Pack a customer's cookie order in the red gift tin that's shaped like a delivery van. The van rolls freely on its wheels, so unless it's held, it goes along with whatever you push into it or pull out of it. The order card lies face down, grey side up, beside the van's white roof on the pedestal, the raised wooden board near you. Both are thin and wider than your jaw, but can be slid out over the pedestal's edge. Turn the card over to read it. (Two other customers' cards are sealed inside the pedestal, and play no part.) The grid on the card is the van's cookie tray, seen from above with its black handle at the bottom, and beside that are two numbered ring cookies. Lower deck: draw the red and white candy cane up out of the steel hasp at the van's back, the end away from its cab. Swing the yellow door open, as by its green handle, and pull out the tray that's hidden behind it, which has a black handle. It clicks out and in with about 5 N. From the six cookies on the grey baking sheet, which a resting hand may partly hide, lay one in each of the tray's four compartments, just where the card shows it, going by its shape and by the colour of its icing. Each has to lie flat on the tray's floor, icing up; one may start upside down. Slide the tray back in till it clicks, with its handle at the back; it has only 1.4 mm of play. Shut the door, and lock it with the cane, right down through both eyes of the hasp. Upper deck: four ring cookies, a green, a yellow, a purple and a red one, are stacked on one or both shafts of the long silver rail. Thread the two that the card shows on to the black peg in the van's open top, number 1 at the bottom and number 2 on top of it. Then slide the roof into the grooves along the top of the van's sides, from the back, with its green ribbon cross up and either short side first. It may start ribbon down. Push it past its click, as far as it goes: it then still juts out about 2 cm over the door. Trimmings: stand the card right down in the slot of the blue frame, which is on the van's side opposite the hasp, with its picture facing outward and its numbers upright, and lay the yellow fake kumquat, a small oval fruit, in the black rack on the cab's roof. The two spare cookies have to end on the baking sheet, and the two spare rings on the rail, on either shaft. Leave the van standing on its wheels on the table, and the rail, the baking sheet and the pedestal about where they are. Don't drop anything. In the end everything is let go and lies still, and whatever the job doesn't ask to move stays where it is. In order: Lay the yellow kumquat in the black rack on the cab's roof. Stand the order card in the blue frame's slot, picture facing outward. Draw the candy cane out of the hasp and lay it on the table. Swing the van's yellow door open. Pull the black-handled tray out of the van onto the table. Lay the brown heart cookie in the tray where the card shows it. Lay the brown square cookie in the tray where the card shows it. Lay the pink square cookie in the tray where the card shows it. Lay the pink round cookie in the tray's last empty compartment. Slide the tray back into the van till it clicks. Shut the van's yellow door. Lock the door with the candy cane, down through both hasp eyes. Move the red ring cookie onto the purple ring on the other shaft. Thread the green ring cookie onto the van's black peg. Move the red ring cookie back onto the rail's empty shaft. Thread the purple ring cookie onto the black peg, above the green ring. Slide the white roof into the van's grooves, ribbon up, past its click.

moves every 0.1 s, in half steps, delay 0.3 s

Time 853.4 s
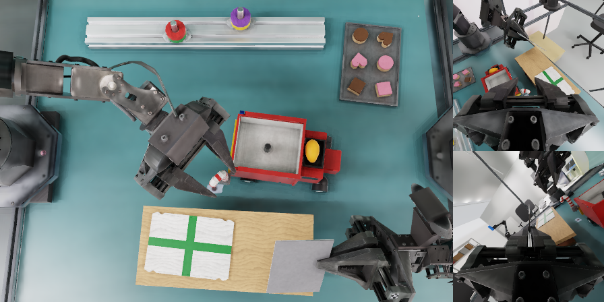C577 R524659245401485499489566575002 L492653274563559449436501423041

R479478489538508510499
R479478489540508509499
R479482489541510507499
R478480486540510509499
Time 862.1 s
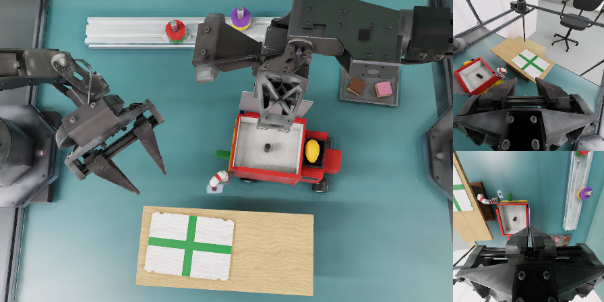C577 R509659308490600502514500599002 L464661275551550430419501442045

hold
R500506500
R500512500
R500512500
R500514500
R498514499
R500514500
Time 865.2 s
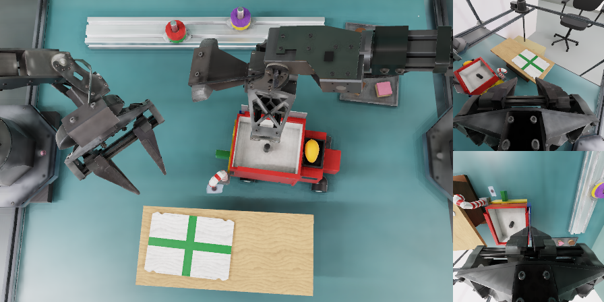C577 R509673308498600501514499599002 L464661275551550430419501442045

hold
hold
hold
hold
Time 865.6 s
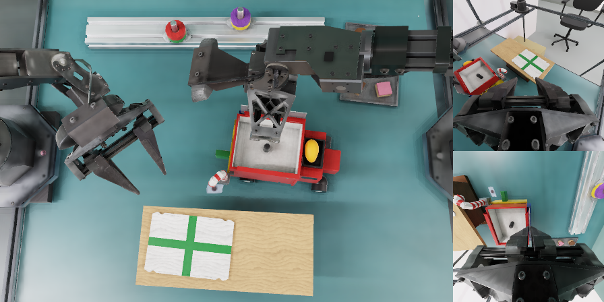C577 R509673307498600501514499599002 L464661275551550430419501442045

R497498501499500502515
R497498501499500502515
R498498499500500500511
R499498502
hold
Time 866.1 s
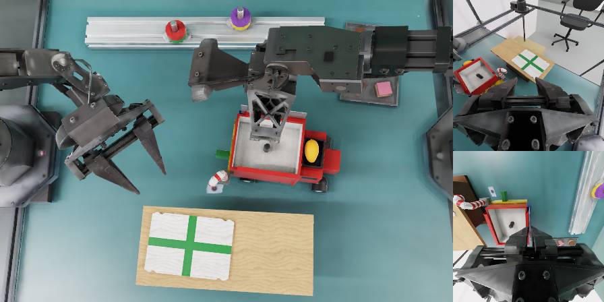C577 R509674307498600501514500599015 L464661275551550430419501442045

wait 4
R497474501
R497448501
R505434496501502506500
R514430492504502509500
R535456479510504518515 L524506515500496500500
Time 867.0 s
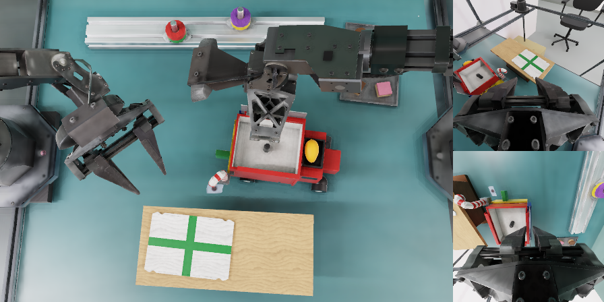C577 R509671307500600500514500599015 L464661275551550430419501442045

R555488469512504522515 L547512530500494500500
R558510466510502521509 L556514535501492498500
R562510466509500520510 L561510539499490497500
R569508466507500519509 L561512539499490497500
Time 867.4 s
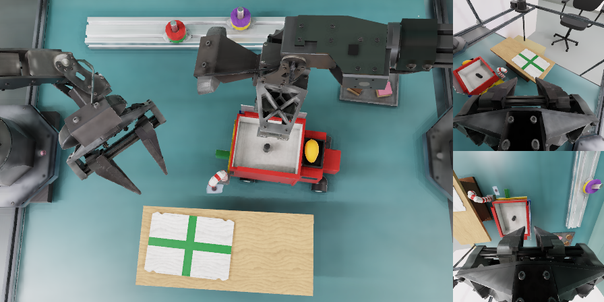C577 R512664306494600504517497599025 L465662276551550430419500442045

R573506464506500516505 L562510540501492498500
R574514462504498519510 L562516523502492497500
R575522460503496521510 L562520504502494497500
R570526464503496521506 L559522490
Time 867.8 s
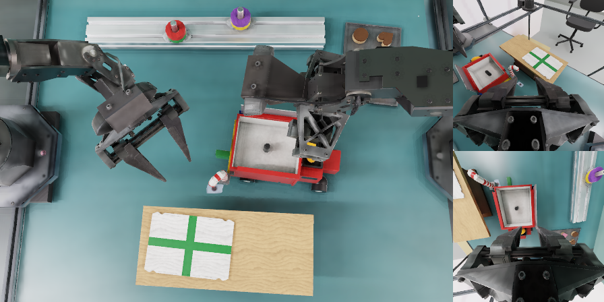C577 R524666299481598509519494598039 L475666282554550433422500437045

R560544469500494519509 L539510484
R551562476498494515509 L521500490
R543566480496494514505 L510494495
R531550484499496509500 L508492495
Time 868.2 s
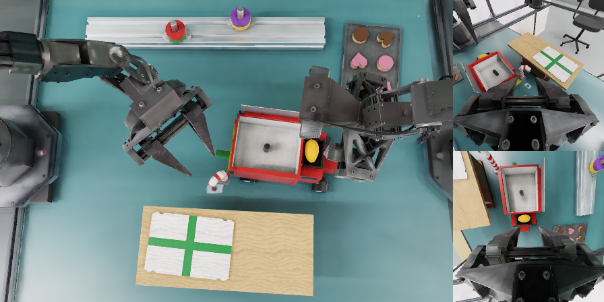C577 R534668293470595510518495598050 L483670283556551435424500435045

R518546490498498506500 L507494497
R509546494 L502496497
R506544499
R506542499499498497500
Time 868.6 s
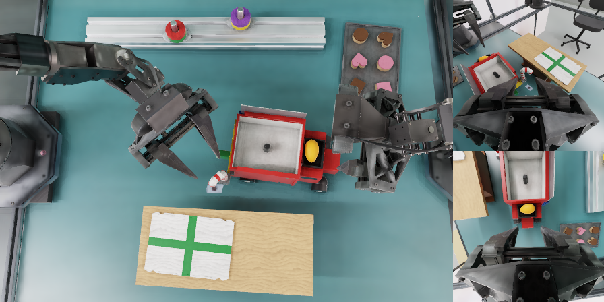C577 R540676290461592508516498599056 L485670283556551435424501435045

R507538497
R508536498
R508534498499498497500
R508532498
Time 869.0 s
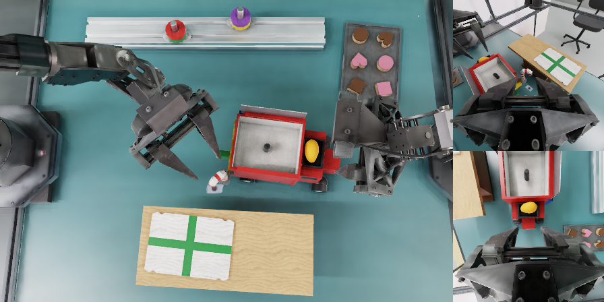C577 R540682289459591507515499599056 L485669282556550435424501435045

R507532500
R507528500
R509522501
R509518501
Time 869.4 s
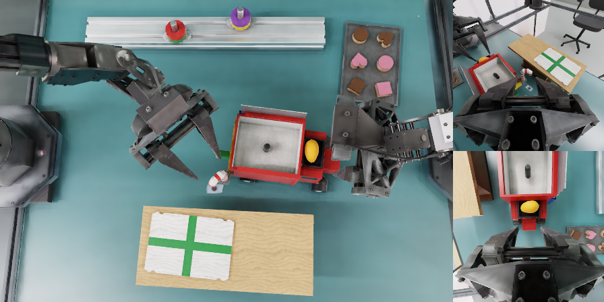C577 R540684289458591506515500599056 L485669282556550435424501435045

R510516499
R509516501
R510516499
R507512500
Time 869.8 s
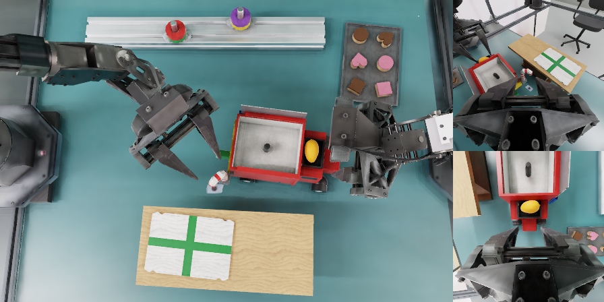C577 R539686289458591506515500599056 L485669282556550435424501435045

R506506499
R503504499
hold
hold
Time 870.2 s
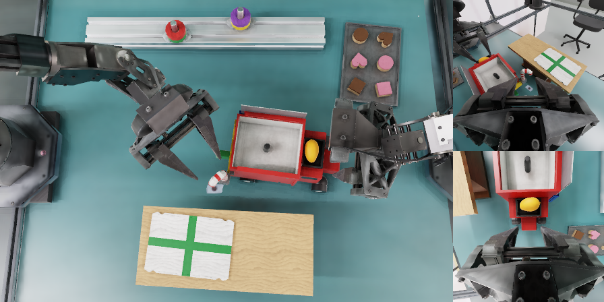C577 R541688289460591506515499599056 L485669282556550435424501435045

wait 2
L493498503504488505500
L488496507509476513500
L486498503512468515500
L486506496514466516500
L488512492512462515500
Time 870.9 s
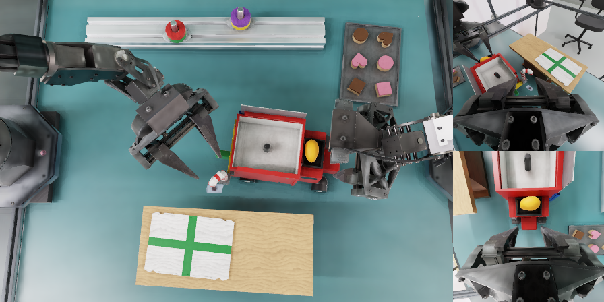C577 R541688289460591506515499599056 L485668283559553440428500430045

L488514492511462512500
L490512494509460508500
L489512495509460508500
L489512495507458504500
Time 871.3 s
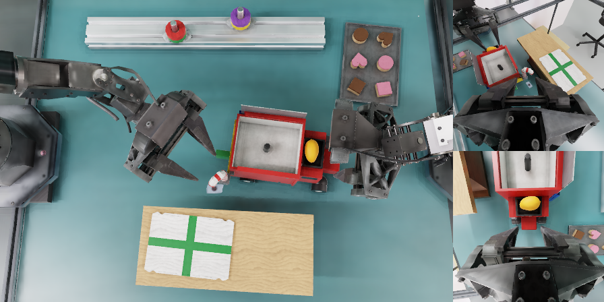C577 R541688289460591506515499599056 L484669283566561457446500416045

L489512495506458502500
L489512498506458499500
L489512498505458496500
L489510498505458492500
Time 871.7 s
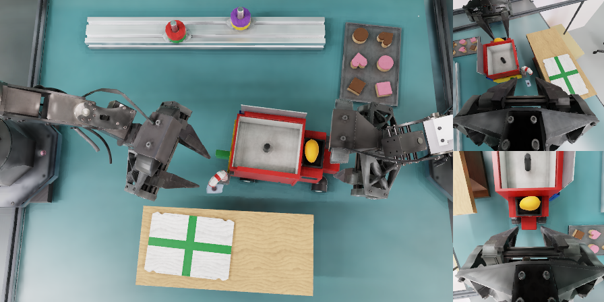C577 R541688289460591506515499599056 L482669281572564474466500406045

L488510497503460488500
L489510498505462484500
L491512499506464483500
L501522503506474487500
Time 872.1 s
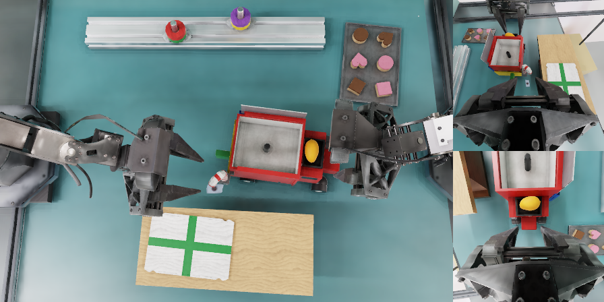C577 R541688289460591506515499599056 L481670280579561494492500400045

L508524505507484493500
L512524510507492497500
L513520509505494496500
L516516505505496496500
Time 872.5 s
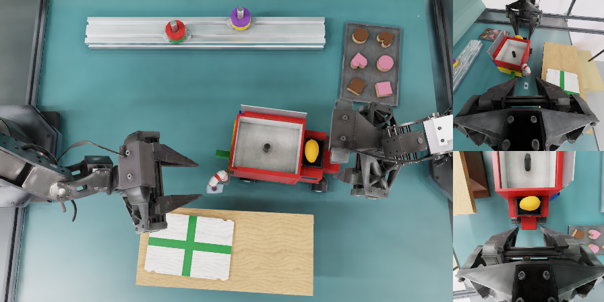C577 R541688289460591506515499599056 L481671278584553510513499401045

L518512505506494494500
L518512502506496494500
L513508501503498495500
L507506500
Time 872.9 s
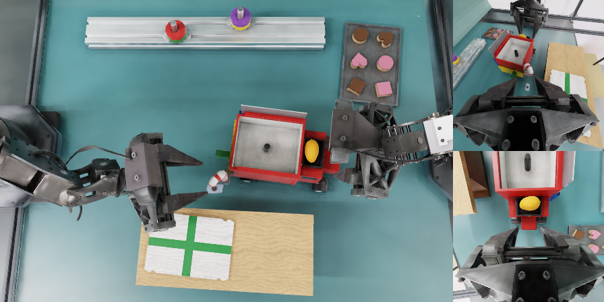C577 R541688289460591506515499599056 L483674280584552514517500401045

L504504500
L503504502
L503504502
L503504502
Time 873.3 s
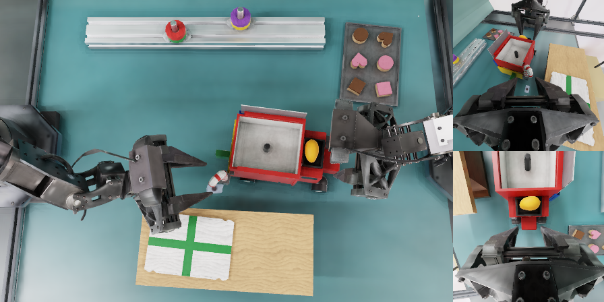C577 R541688289460591506515499599056 L484674279585550515518499402045

hold
hold
hold
hold
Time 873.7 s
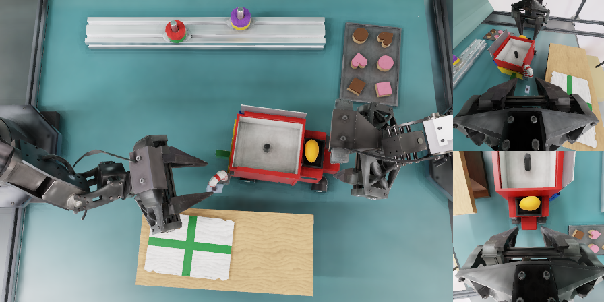C577 R541688289460591506515499599056 L484675279585550515518500402045

hold
L510506504
L520510506
L523512508
L517508511
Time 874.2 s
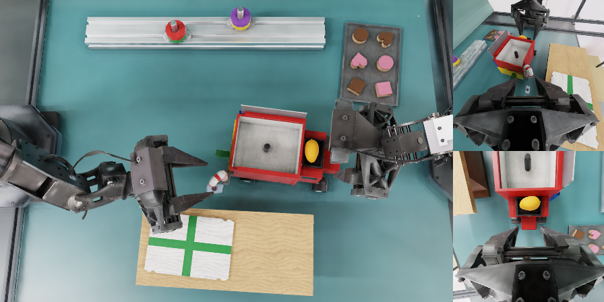C577 R541688289460591506515499599056 L485675279585550515517501402045

L512508510
L512508508
L515508510
L515508510
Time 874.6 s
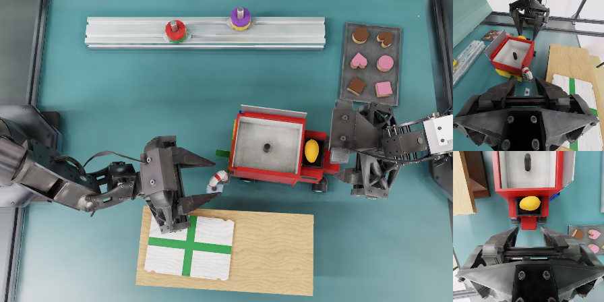C577 R541688289460591506515499599056 L488677280586550515517501401045

L515508510
L511506509
L505504508
L503500507
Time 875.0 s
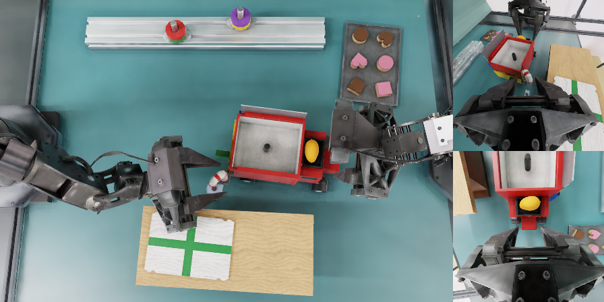C577 R541688289460591506515499599056 L490678280586550515517501401045

L501500506
L500500507
L500500507
L500500504
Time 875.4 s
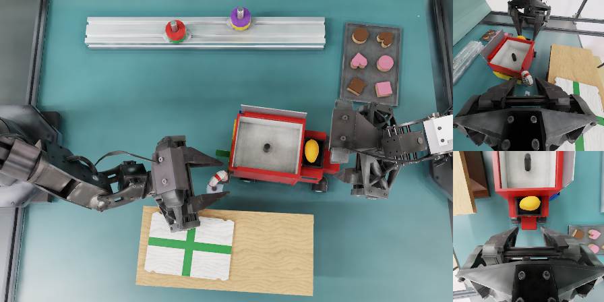C577 R541688289460591506515499599056 L491678280586550515517501401045

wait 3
L492484497502510501505
L485468493502520501505
L484460492500528500500
L481462493500532500500
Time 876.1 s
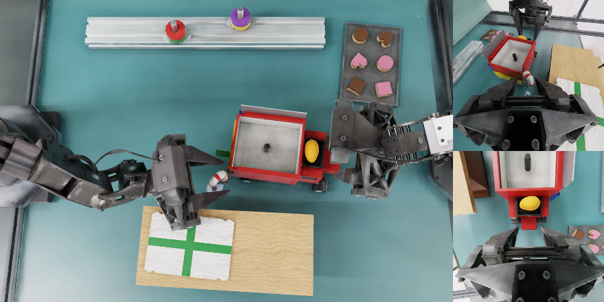C577 R541688289460591506515499599056 L491678280585550514516501401047

L486478496503530499500
L490490496503528499500
L493498496503526499500
L492500497504524500500
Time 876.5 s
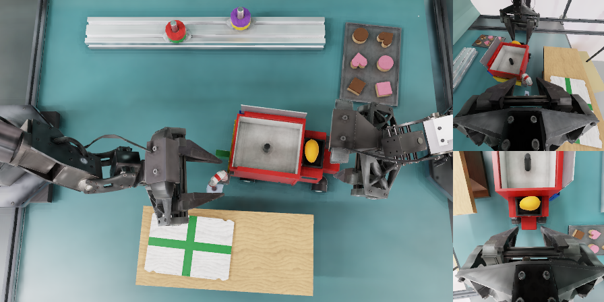C577 R541688289460591506515499599056 L489672279587550499500499400050

L493498496506524499500
L493500496506524499500
L494500498506524499500
L494500498506524499500
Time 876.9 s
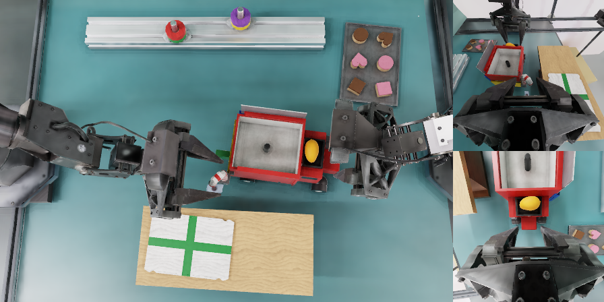C577 R541688289460591506515499599056 L489672279586550489488499401050

L495500497506526499500
L499498494504528498500
L499498494504532498500
L502498494503534499500
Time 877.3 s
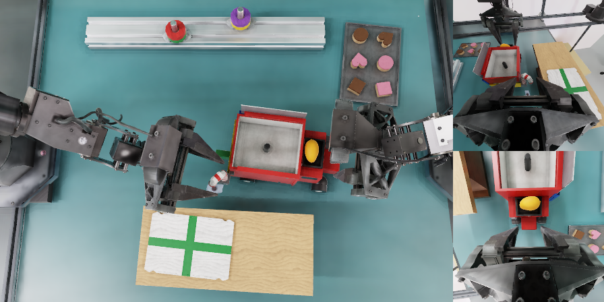C577 R541688289460591506515499599056 L489673279584550479476499403050

L500502496503540499500
L502502494501544498500
L500504496501546498500
L499504497500546500500
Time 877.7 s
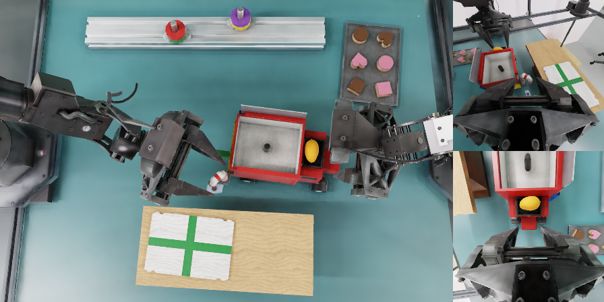C577 R541688289460591506515499599056 L489672278578550462456500410050

L499502494500548500500
L500502496500548500500
L500500496500530500500
L500500496499514502500
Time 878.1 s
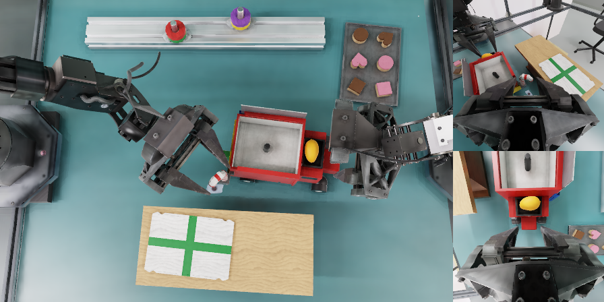C577 R541688289460591506515499599056 L489673278565550443433501426050

L500498496
L502498497
L504498498
L504498498
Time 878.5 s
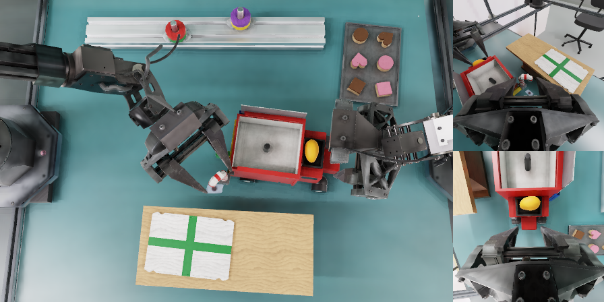C577 R541688289460591506515499599056 L489673278556551435424502435050

L502498497
L503498499
hold
hold
